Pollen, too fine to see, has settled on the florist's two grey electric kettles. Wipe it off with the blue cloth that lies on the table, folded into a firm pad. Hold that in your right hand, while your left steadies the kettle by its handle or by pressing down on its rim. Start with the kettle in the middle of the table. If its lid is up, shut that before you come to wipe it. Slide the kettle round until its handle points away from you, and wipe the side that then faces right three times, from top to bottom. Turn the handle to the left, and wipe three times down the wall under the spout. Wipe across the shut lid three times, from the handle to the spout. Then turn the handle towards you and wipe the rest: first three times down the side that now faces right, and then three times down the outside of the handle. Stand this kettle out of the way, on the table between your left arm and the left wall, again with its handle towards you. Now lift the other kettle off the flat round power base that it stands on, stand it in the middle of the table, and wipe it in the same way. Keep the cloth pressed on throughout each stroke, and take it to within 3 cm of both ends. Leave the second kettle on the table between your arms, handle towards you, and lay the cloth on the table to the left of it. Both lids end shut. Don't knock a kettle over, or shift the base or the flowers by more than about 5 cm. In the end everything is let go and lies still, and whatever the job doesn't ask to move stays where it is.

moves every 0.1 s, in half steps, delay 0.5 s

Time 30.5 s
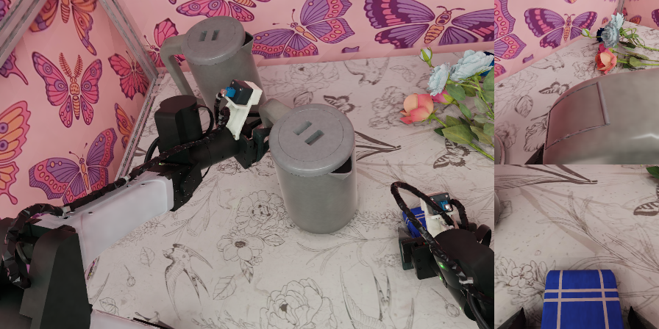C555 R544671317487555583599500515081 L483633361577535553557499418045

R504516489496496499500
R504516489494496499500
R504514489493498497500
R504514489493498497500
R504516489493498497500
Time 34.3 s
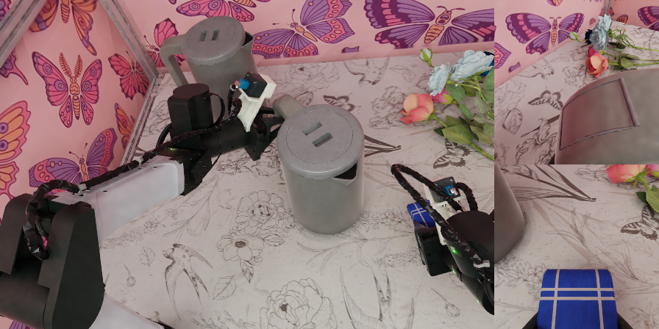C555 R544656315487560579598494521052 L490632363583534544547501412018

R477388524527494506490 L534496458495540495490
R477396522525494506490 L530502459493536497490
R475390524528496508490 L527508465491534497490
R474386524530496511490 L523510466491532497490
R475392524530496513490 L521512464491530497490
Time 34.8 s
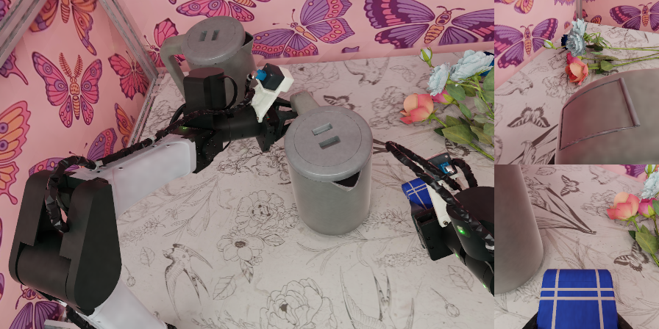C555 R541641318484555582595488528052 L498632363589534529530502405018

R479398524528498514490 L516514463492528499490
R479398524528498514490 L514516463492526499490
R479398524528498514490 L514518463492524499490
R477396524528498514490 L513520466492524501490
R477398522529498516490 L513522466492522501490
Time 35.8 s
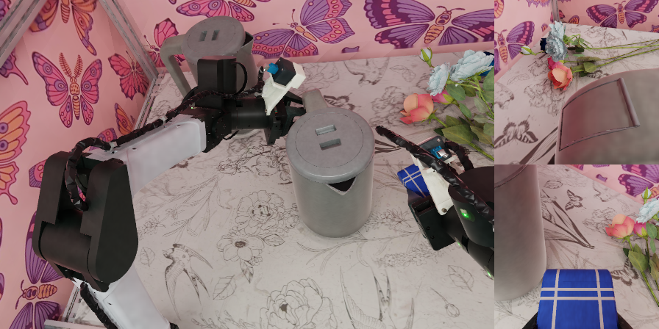C555 R539631318482555582593481533052 L503632363593535514515501401018

R483412523529502518490 L507522467492516501490
R483410523529502518490 L505522467492516501490
R483410523529502518490 L505522467492516501490
R484410525529502518490 L507522467492516501490
R484410525529502518490 L507522467492516501490
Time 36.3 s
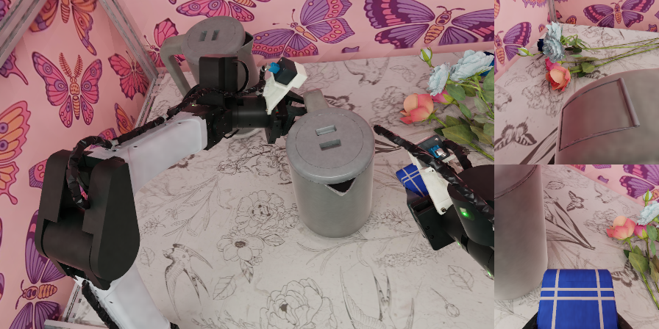C555 R539631318481555581592481534052 L504632363593535513513501401018

R483410523529502518490 L505522467492516501490
R483410523529502518490 L507522467492516501490
R484410525529502518490 L507522467492516501490
R484412525529502518490 L505522467492516501490
R483412523529502518490 L507522467492516501490
R483410523529502518490 L507522467492516501490
R483410523529502518490 L505522467492516501490
R483410523529502518490 L505522467492516501490
R483412523529502518490 L505522467492516501490
R484412525529502518490 L507522467492516501490
R485418523527502518490 L507522467492516501490
R487426522525504516490 L505522469492514501490
R487428522525504516490 L505522471490514502490
R487428522525504514490 L505522471490514502490
R487428522525504514490 L504522471490512502490
R489430522525504514490 L504522471492512501490
R491432522525504514490 L504522471492512501490
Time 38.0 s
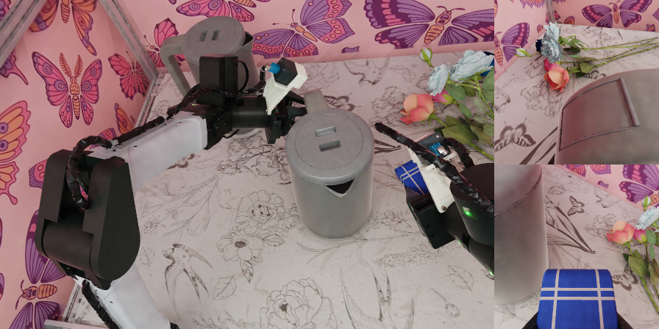C555 R538629318480553582592481534052 L504632363593535512512502401018

R491432522523504515490 L504522471492512501490
R491432522523504515490 L504522471492512501490
R490432528523502515490 L504522471492512501490
R487430534520502513490 L504522471492512501490
R486430539518500513490 L502522473492510501490
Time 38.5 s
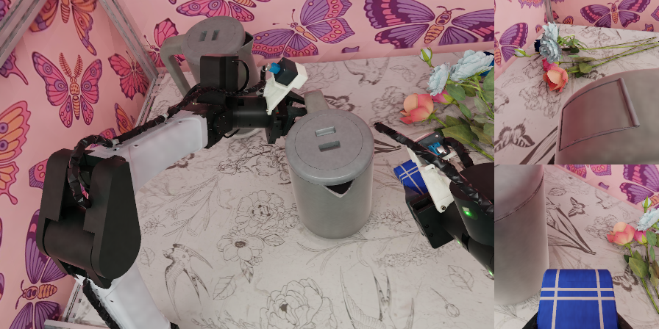C555 R538628318480553582592481535052 L504632363593535511511501401018

R484434541516498512490 L503520479492508501490
R486446539514498510490 L502518486492504501490
R487452532511498508490 L500518490494502501490
R486454527514498510490 L501516492494500503490
R487452522514498510490 L501516492494500503490
R489452520516500510490 L501516492494500503490
R491452522516500510490 L501516492494500503490
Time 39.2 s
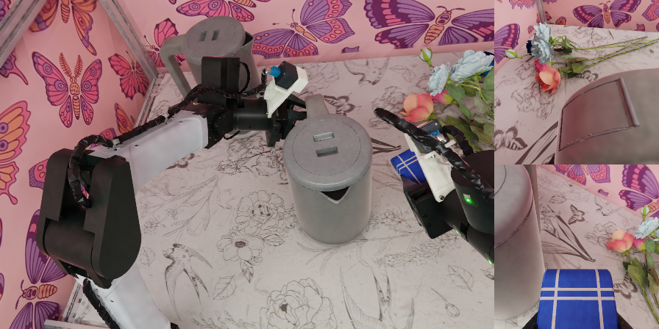C555 R537625321478552583592482535052 L504633360594534507507500400018

R491452522516502510490 L501516492494500501490
R491452522518502511490 L501516492494500503490
R491450522518502511490 L501516492494500503490
R491450522518502511490 L501516492494500501490
R491450522518502511490 L501516492494500501490
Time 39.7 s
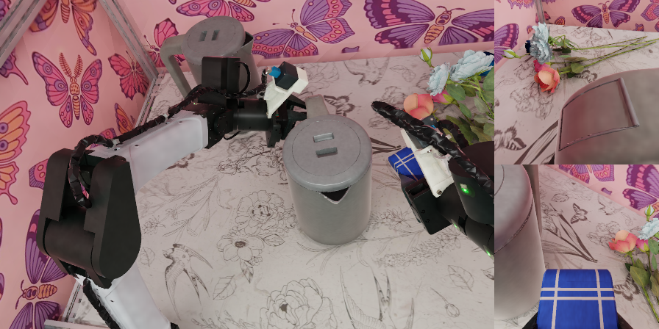C555 R537625322477553581591482537052 L504633360594534506507500400018

R491450522518502511490 L501516492494500503490
R491450522518502511490 L501516492494500503490
R491450522518502511490 L501516492494500501490
R491456520516502510490 L501516492494500501490
R494468515511502506490 L501516492494500503490
R497482509507502505490 L501516492494500503490
R499492506 L501516492494500503490
R499494506 L501516492494500501490
R501496504 L501516492494500501490
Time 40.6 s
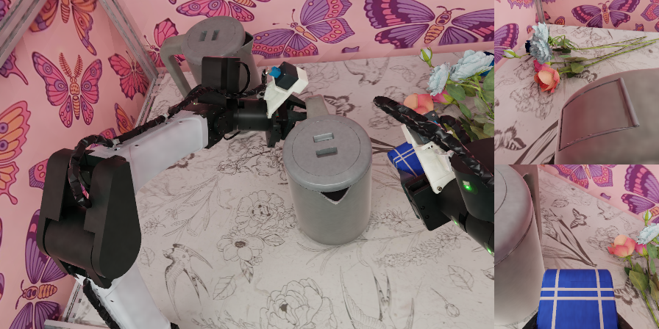C555 R536622323476550583592483536052 L504633360594534506507500400018

R501496504 L501516492494500503490
R501496504 L501516492494500503490
R501496504 L501516492494500501490
R499496504 L501516492494500501490
R501498504 L501516492494500501490
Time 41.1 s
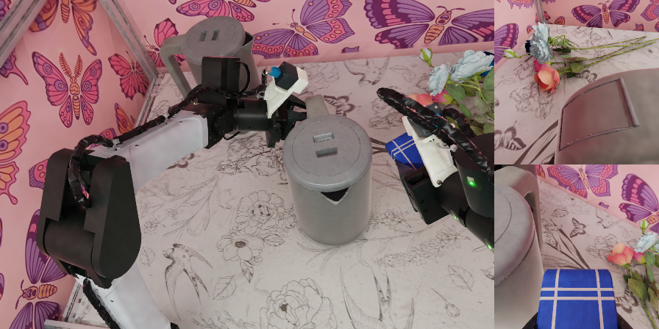C555 R535619324475547585592484536052 L504633360594534506507500400018

L501516492494500503490
L501516492494500501490
L501516494494500501490
L501516492494500503490
R472502490498500500490 L497526507497496507490
R444504480494500501490 L495534521500490510490
R440502479494502501490 L494536525500488510490
R440504479495496505490 L498534523500490510490
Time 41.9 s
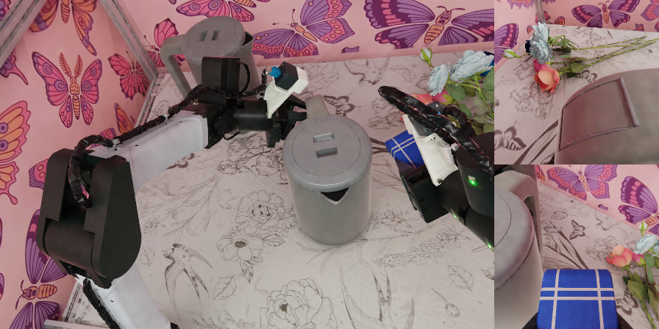C555 R535619325475546585592484535052 L504633360594534506507500400018

R438510479494486511490 L503530518502492510490
R442540479494480511490 L503530516502492510490
R444568479491476509490 L503530518502492510490
R446574476491476507490 L503530518502492510490
R449594472485472508490 L503530518502492510490
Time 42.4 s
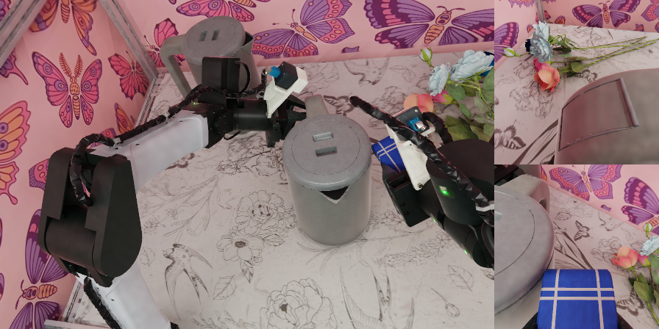C555 R530619324478547586593483533052 L504633360594534506507499400018

R451604471480470511490 L501530518502492510490
R451596469480470513490 L501530518502492510490
R453602469476470514490 L501530518502490510490
R455602469478470518490 L499530518502490510490
R455586469480470517490 L499530518502490510490
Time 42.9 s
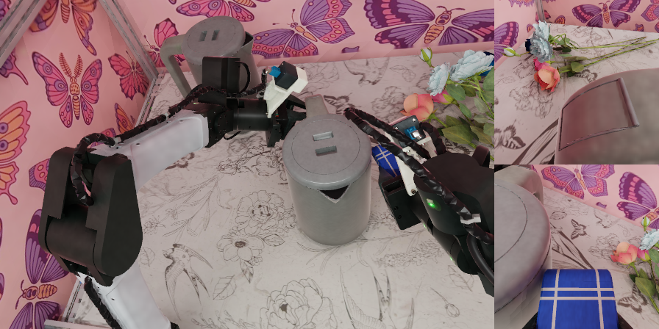C555 R530625325481545587595485528052 L504633361594534506507499400018

R455592469479470520490 L499530518502490510490
R455588473481472523490 L499530518502490510490
R455572473483474521490 L499530518502490510490
R457578470483474521490 L499530518502490510490
R459576474485476523490 L497530519502490510490
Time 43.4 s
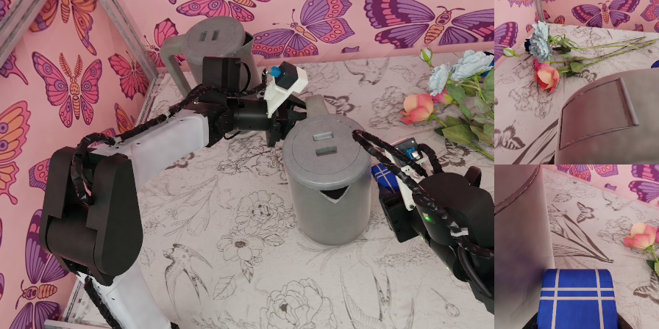C555 R531641324477550583594491532052 L504633360594534506506499400018

R459564472487476520490 L497530519502490510490
R459572472487474518490 L497530519502490510490
R460568476491476518490 L497530519502490510490
R460568476492476515490 L497530519502490510490
R459556472494478513490 L497532519502490510490
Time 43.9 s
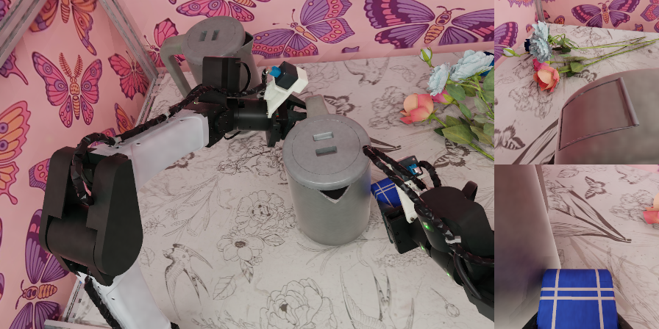C555 R531653324472553580594499533052 L504633360594534506506499400018

R489520480498486511490 L495532521502490512490
R518498487501494506490 L493532521502488512490
R545490493502500502490 L490532524502488512490
R541460491 L489532522502488512490
R529434491503500495490 L491532522502488512490
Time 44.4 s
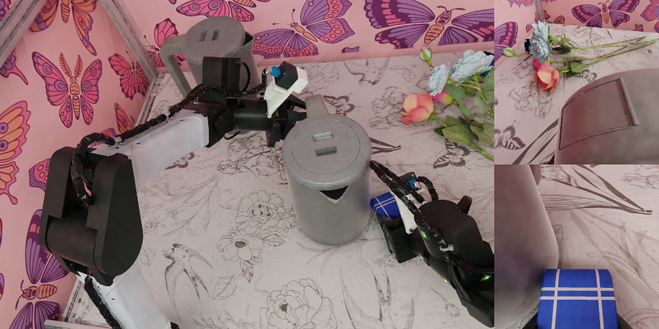C555 R531668324469556577594505535051 L504633360594534506506499400018

R511422482501496494490 L491534522502488512490
R505428481498496486490 L491532522502488512490
R505438479497498480490 L491532522502488512490
R506448477494498475490 L491532522502488512490
R506448475496500472490 L491532522502488512490
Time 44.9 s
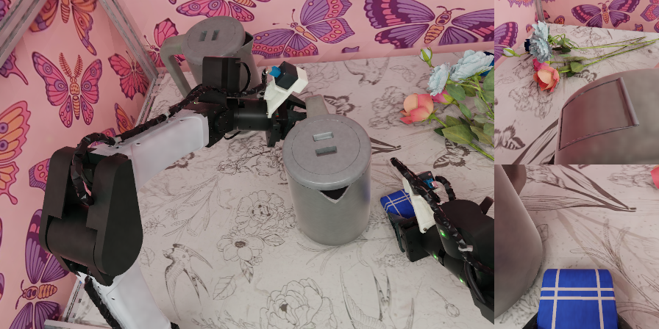C555 R537663325469552580594507533051 L504633360594534506506499400018

R506442477498502472490 L491534522502488512490
R503440479500504472490 L491532522502488512490
R499438482498504474490 L489532522502488512490
R497438482498506476490 L491532522502488512490
R495436483499506478490 L491534522502488512490
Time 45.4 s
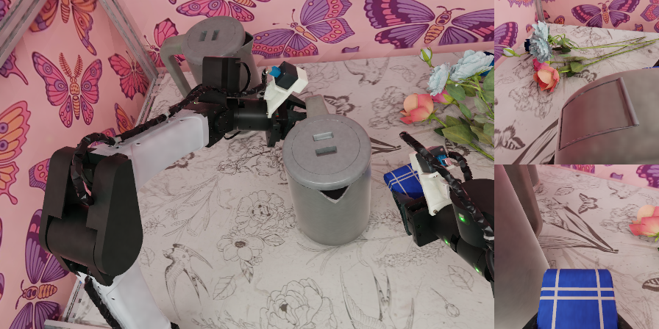C555 R536644325469547583594501534051 L504633360594534506506499400018

R479446481497502484490 L491532522502488512490
R463452484494498489490 L493532521502490512490
R471476484493498491490 L493532521502490512490
R457504483489488498490 L499530518502490510490
R435516476491478507490 L503530516502490510490
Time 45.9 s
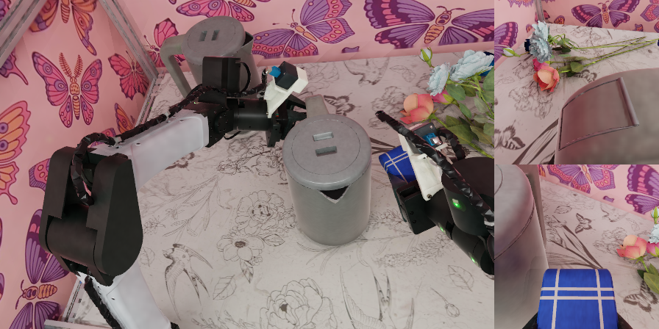C555 R533627324474545585594490533051 L504633360594534506506499400018

R437546475491476509490 L501530518502490510490
R441576475491476507490 L501530518502490510490
R441582473489474506490 L501530518502490510490
R445602470483470507490 L501530518502490510490
R448606468480468511490 L499530518502490510490
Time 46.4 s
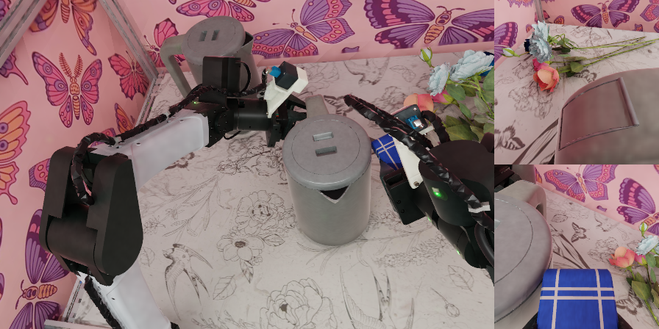C555 R530618324480546587594484530051 L504633360594534505506499400018

R448598466478466512490 L499530518502490510490
R450606465476466512490 L499530518502490510490
R450606465476468516490 L499530518502490510490
R452592465478468516490 L499530518502490510490
R452596465477468518490 L499530518502490510490
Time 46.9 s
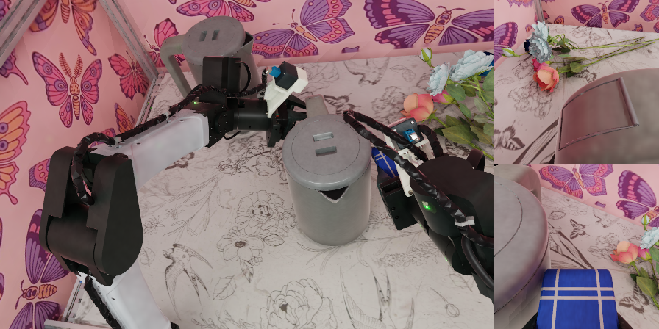C555 R530627325481544588595486527052 L504633360594534505506499400018

R452594467479470522490 L497530519502490512490
R452578467481470519490 L497530519502490510490
R454586465481470519490 L497530519502490510490
R455584469483472521490 L497532519502488510490
R455572469483472519490 L497532519502488512490
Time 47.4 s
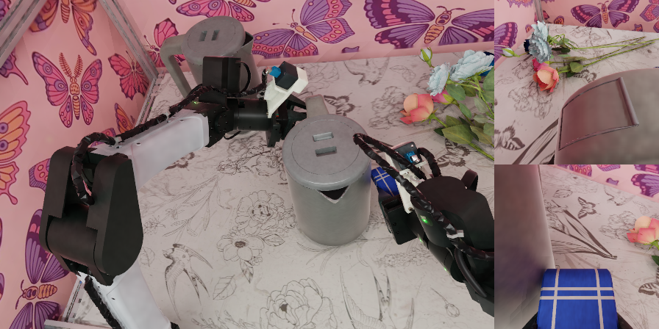C555 R530642325477550584595493531051 L504633360594534505506499400018

R456578466484472517490 L497532519502488512490
R457574468489474518490 L497532519502488510490
R457562468490474516490 L497532519502488512490
R456550466490474514490 L497532521502488512490
R457530468494476513490 L497532521502488512490
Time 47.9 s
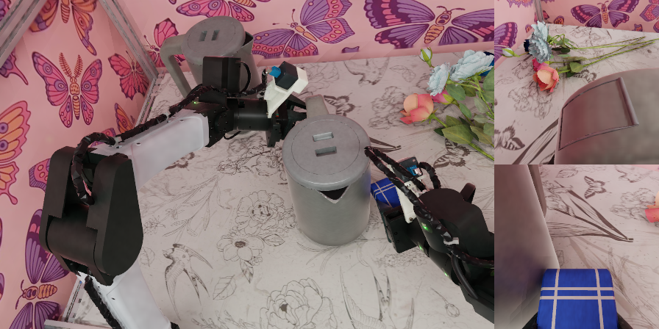C555 R531656325472553580595501532052 L504633360594534505506499400018

R474520474496480511490 L495532521502488512490
R490516475495482507490 L493532521502488512490
R500510476495486505490 L493532521502488512490
R508508476494488501490 L491532522502488512490
R513506482496494499490 L491532522502488512490
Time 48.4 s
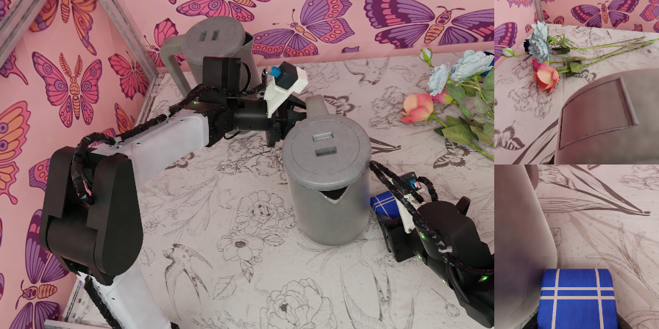C555 R531667325470554578594505533052 L504633360594534505506499400018

R516500485 L491532522502488512490
R518504485498498498490 L491534522502488512490
R520508485 L491532522502488512490
R520510483495500497490 L490534524502488512490
R518506487 L490534524502488512490
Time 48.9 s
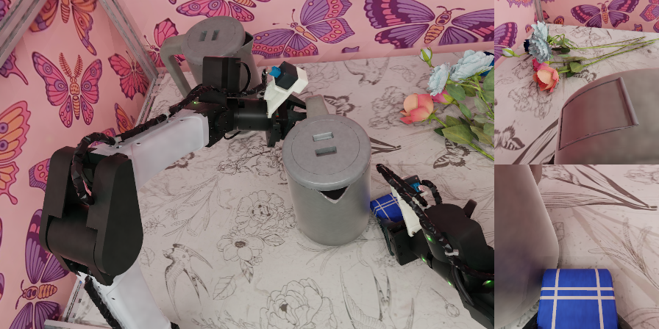C555 R531668324465554577593508536052 L504633360594534505506499400018

R512504486 L489534522502488512490
R510506484 L490534524502488512490
R505510481495496497490 L490534524502488512490
R503512479495496497490 L489534522502488512490
R503514479495496497490 L490534524502488512490
